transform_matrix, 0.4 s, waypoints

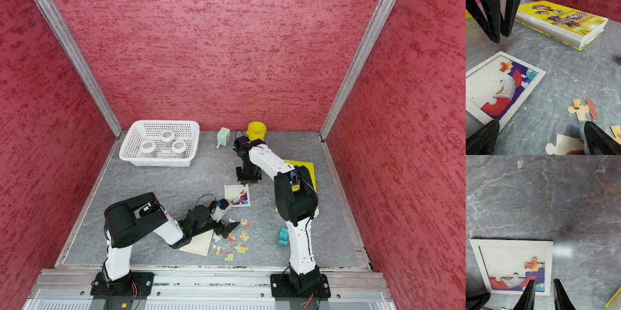R 378 -133 57, 2 2 -100, 10 -100 -2, 19. L 249 -63 19, 49 -77 -41, -83 -55 5, 93. Camera -118 -66 866, 63 0 -78, 1 -100 1
right matrix: 0.995 0.098 0.025 0.378 0.097 -0.995 0.019 -0.133 0.026 -0.016 -1.000 0.057; gripper: 0.019
left matrix: 0.265 -0.832 0.488 0.249 -0.316 -0.553 -0.771 -0.063 0.911 0.050 -0.410 0.019; gripper: 0.093

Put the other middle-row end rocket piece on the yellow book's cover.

right matrix: 0.998 0.064 0.005 0.375 0.064 -0.998 0.018 -0.121 0.006 -0.017 -1.000 0.027; gripper: 0.017
left matrix: 0.286 -0.835 0.470 0.245 -0.341 -0.547 -0.765 -0.061 0.896 0.059 -0.441 0.010
